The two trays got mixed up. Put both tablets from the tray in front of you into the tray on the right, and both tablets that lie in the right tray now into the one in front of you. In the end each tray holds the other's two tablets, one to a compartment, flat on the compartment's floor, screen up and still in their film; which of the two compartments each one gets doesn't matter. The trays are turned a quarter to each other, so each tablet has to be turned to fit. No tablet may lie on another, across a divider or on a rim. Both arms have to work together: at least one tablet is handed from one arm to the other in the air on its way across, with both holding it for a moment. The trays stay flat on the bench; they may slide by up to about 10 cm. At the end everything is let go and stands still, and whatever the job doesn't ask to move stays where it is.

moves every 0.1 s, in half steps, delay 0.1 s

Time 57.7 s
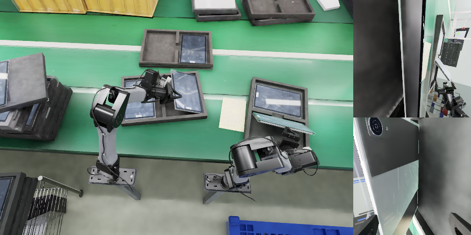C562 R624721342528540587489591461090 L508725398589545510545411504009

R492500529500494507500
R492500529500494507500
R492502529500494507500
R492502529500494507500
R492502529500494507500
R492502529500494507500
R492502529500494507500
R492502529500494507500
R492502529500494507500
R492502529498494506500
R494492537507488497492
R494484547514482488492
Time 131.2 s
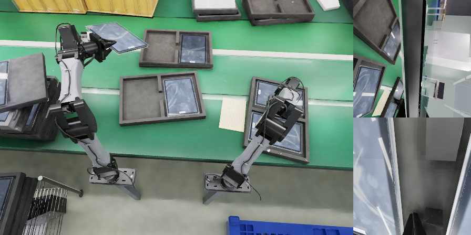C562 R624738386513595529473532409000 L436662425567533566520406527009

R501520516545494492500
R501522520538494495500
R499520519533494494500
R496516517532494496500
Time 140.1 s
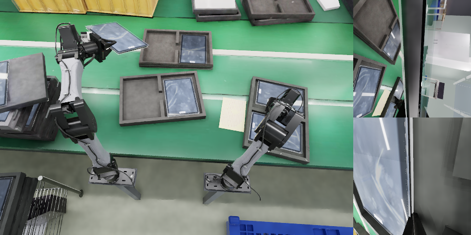C562 R626738391519580557478560423000 L436662425567533566520406527009

R492520501492498504500
R490520503492498504500
R490520503492498504500
R490520503492498504500
R492520501492498504500
R492520501492498504500
R492518501492498504500
R490518503492498504500
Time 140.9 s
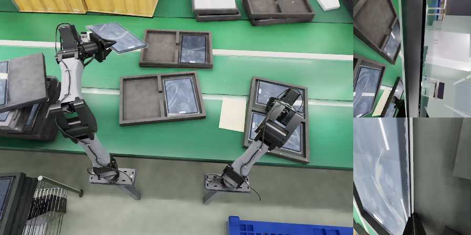C562 R626738391519580556478559423000 L436662425567533566520406527009

R492518501492498504500
R492518501493498503500
R492518501493498503500
R492518501493498503500
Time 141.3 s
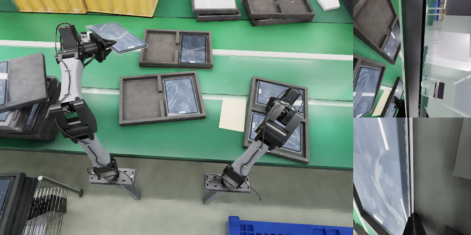C562 R626738391518581556478559422000 L436662425567533566520406527009

R497510508499498502514
R502502511504498498507
R502500511507496497507
R502500511511496495500
R500494510513496495509
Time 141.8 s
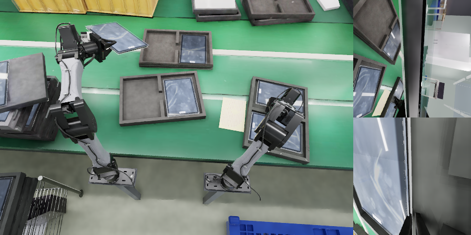C562 R626738390518581555477558422006 L436662425567533566520406527009

R500490507516496494509
R500482510522496493514
R501476513525496493512
R499472512525496493519
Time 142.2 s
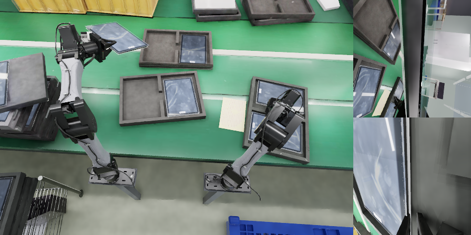C562 R626737390520579558479562424012 L436662425567533566520406527009

R498476513523496494516
R500476514523496494520
R502478518523498494514
R502476521522498493520
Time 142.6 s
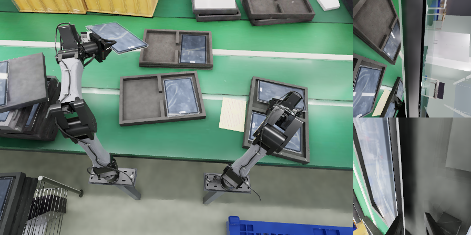C562 R626733389521574564480567429031 L436662425567533566520406527009

R503474524522498493515
R503474527519498494521
R502478526516498494514
R501482523515498496519
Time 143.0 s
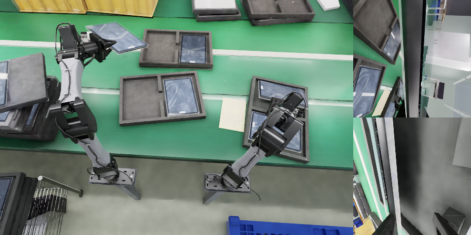C562 R626729390521569569482572433054 L436662425567533566520406527009

R498486520512498496513
R498486520510500497519
R498488520507500497513
R497492518504500498517
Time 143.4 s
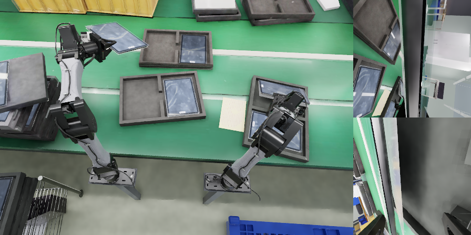C562 R627726392522565573483576437077 L436662425567533566520406527009

R499500509498500503511
R502510501494502505506
R502522497490504508500
R496532492489504509500
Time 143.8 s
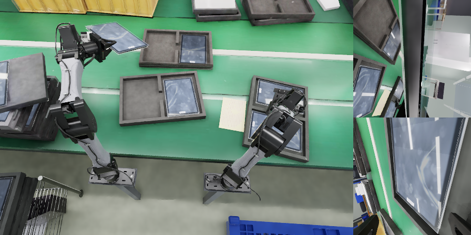C562 R627723394523562575485578440091 L436662425567533566520406527009

R494538488486502510500
R492538487487502508500
R492538487487502508500
R492536487487502508500
R492536487487502508500
R492536487487502508500
R492536487487502508500
R492536487487502508500
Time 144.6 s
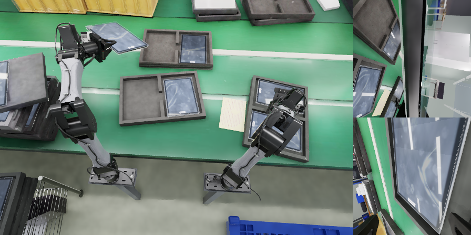C562 R627723395523562575484578440091 L436662425567533566520406527009

R494534488487502508500
R494524491491502506500
R499512494495502504500
R498510496
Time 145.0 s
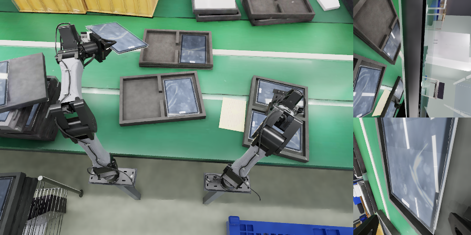C562 R627726394522565573482576437091 L436662425567533566520406527009

R498510496
R498510496
R498510496
R498510496
R498510496
R498510496
R496510495
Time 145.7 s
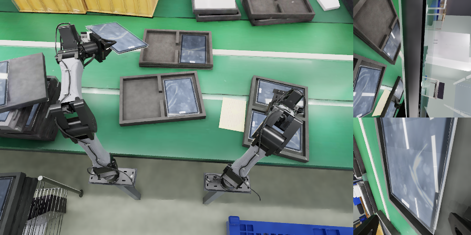C562 R627726394522566572482575437091 L436662425567533566520406527009

R498510496
R498508496
R496522488482502505481
R497534480464502509481
R497538480456502511472
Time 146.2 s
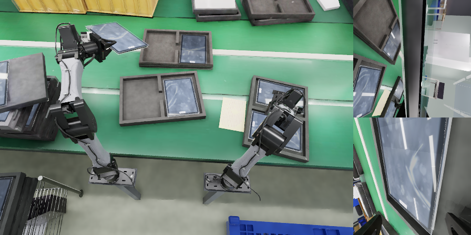C562 R627728393521569569480572434077 L436662425567533566520406527009

R495536479453500511482
R489540470448498512473
R487540466445496513481
R488536462444494514474
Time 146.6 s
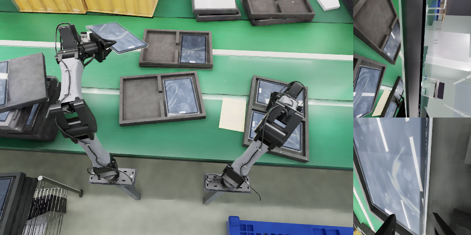C562 R627733393517584552474555420042 L436662425567533566520406527009

R484534457442494513483
R483534454441496515483
R480532452440498516491
R481532455442498516493
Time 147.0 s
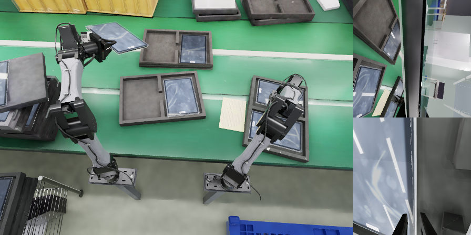C562 R627737392511595530472532409015 L436662425567533566520406527009

R482532456445498515500
R482538453454500514500
R482544453461500514500
R481534457473500510510
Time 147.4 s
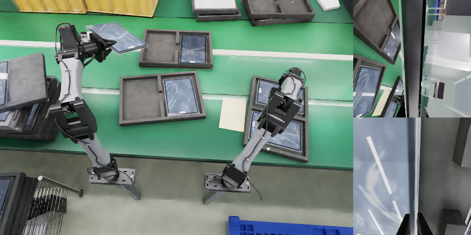C562 R627737392508599514473515405010 L436662425567533566520406527009

R480526462480500511510
R483526466484500508515
R482524473487500508510
R484524477489500509509
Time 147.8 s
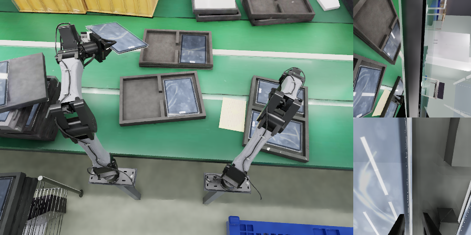C562 R627737390507599509473510404026 L436662425567533566520406527009

R487524481491500509505
R485524482491500509500
R486524485493500507500
R488520486501500506484
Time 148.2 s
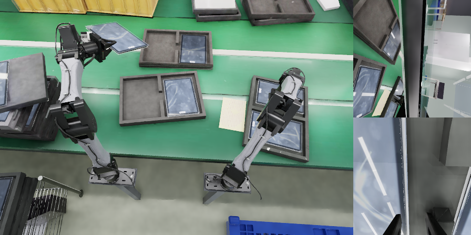C562 R626737390507600508473509404032 L436662425567533566520406527009

R488516489507500505484
R488518486517500500475
R485520482524500500483
R480524473530498499495
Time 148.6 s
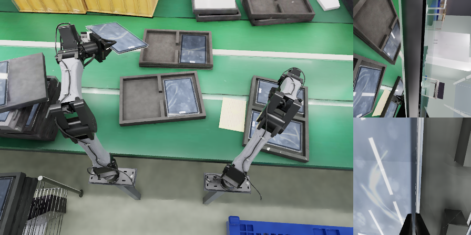C562 R627737392510598516473518405002 L436662425567533566520406527009

R491520489542498495500
R502510504549498490500
R502510511549496490500
R504510515544496489500
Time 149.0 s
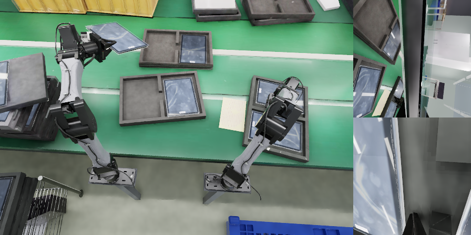C562 R625739389514593534473536411000 L436662425567533566520406527009

R505512521540496492500
R507512525537494492500
R508512527537496492500
R506512526532496493500
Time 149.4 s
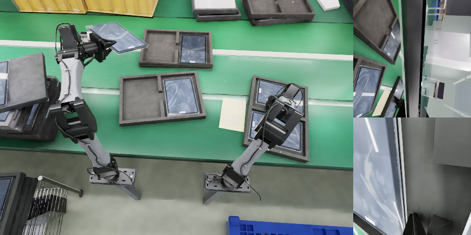C562 R625739390517586548475551418000 L436662425567533566520406527009

R506512526525496493500
R507512522512498496500
R506512519503498500500
R502512514496498502500
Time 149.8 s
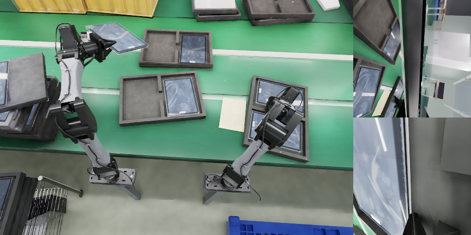C562 R626739391518582554476557421000 L436662425567533566520406527009

R502514514490498503500
R500514510494498501500
R500514510
R500512510
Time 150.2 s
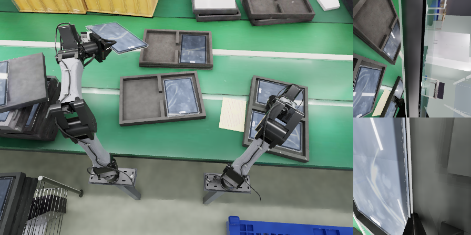C562 R626739392516584551475553419000 L436662425567533566520406527009

R500512510
R500514510
R500512510
R500512510
R500512510
R499512512
R499512512
R500512510
R500512510
R500512510
R499514512
R500512510
R497514500485496504500
R494514491468496507500
R491514481453496511500
R488516475448496512500
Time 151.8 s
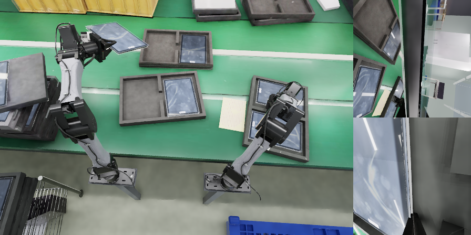C562 R626739392514589543473546415000 L436662425567533566520406527009

R487516469444496514514
R485518462444496514507
R485518462452496513510
R486520464461496510505
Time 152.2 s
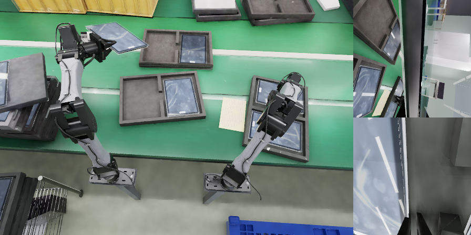C562 R626739391507597521472522407008 L436662425567533566520406527009

R487520466470498508515
R490520473475498507512
R492520477481498506515
R493520485488498504510
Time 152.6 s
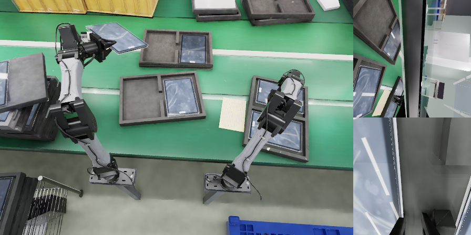C562 R626739390505599510471511405022 L436662425567533566520406527009

R493520485490498503510
R493520485490498503510
R493520485490496503509
R493520485490496503509
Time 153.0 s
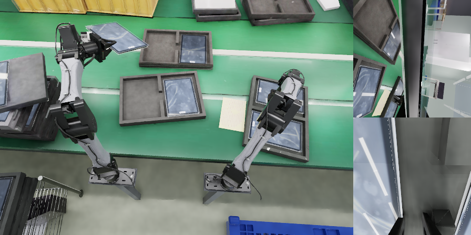C562 R626739390505599509471510405023 L436662425567533566520406527009

R493518485492496504509
R493518485492496504509
R493518485492496504509
R492512490497496500492
R495508494503496500492
R495508497517496497478
R496510502532496493483
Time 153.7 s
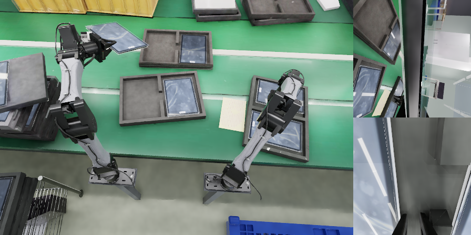C562 R625739388505600507471508405011 L436662425567533566520406527009

R501510513548496487500
R503510520555498487500
R503510524556496490500
R502512526553496491500
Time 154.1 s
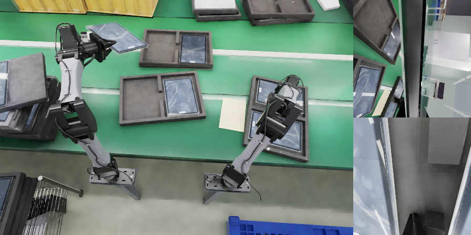C562 R625739388513596526473529408000 L436662425567533566520406527009

R502512528549494493500
R502514528545494492500
R504514529541494494500
R503514531539496493500
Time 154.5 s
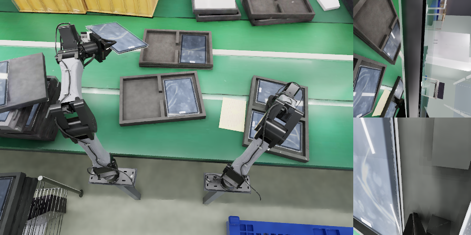C562 R625739389517588545475548416000 L436662425567533566520406527009

R504514529531496495500
R505514528525498496500
R504514525514498498500
R504514522506498499500
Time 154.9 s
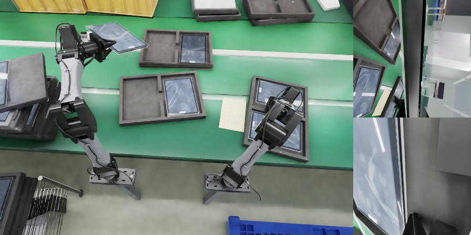C562 R626739391518583553476556421000 L436662425567533566520406527009

R503514520499498502500
R502514518496498502500
R499514516
R500500500500500500500
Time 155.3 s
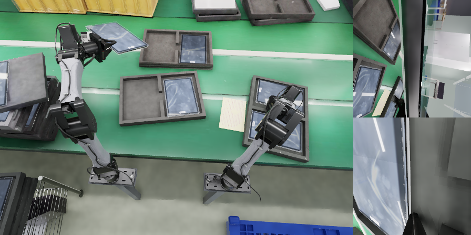C562 R627739392518583553476555420000 L436662425567533566520406527009

hold
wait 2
R495504507508496499500
R491508516517494500500
R492510519522494496500
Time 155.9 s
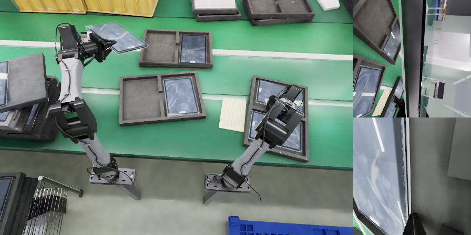C562 R627739392517583552476555420000 L436662425567533566520406527009

R495510521528494495500
R496510524525494496500
R497510525522494496500
R497512525514496498500
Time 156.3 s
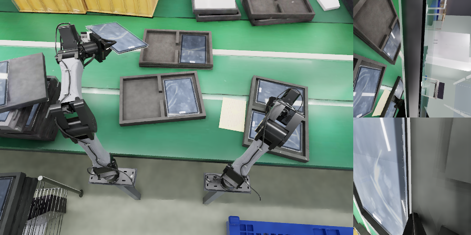C562 R627739392519579558478561424000 L436662425567533566520406527009

R493514520506496502500
R493514520500496503500
R493514520498496503500
R493514520
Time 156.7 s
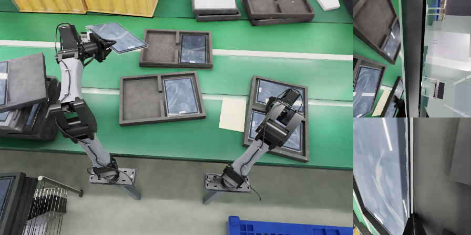C562 R627739392519579559478562425000 L436662425567533566520406527009

R493514520
R493514520
R493514520
R493514520
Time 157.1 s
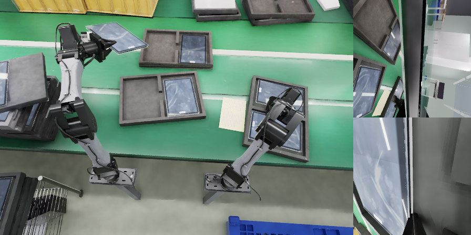C562 R627739392518580558477560424000 L436662425567533566520406527009

R493514520
R493514520
R493512520
R493514520
R493514520
R493514520
R493514520
R493514520
R493514520
R493514520
R497506522507494497514
R500498524511494495507
R499496522513494495509
R498496523516492494505
R497490522519492494510
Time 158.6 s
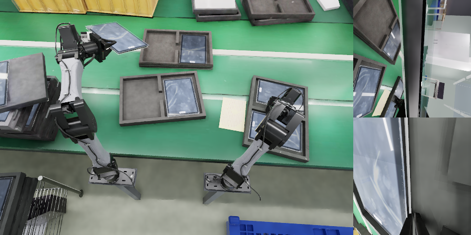C562 R627738392518580557476560424005 L436662425567533566520406527009

R495486521523492492510
R497480525526492491515
R498472528529492491514
R496470527530494492522
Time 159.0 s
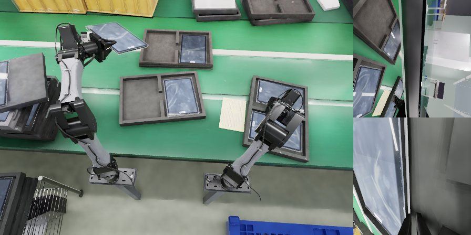C562 R627738392520578560478563425008 L436662425567533566520406527009

R496466527532494493522
R498458530532492493531
R499452533532492493530
R500450539533492491537
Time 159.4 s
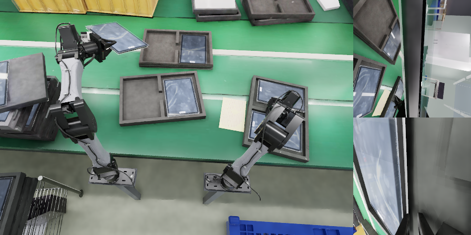C562 R627736391521575563479567428014 L436662425567533566520406527009

R500500500500500500531
R500500500500500500523
R498526503497500500510
R498532503496500502506
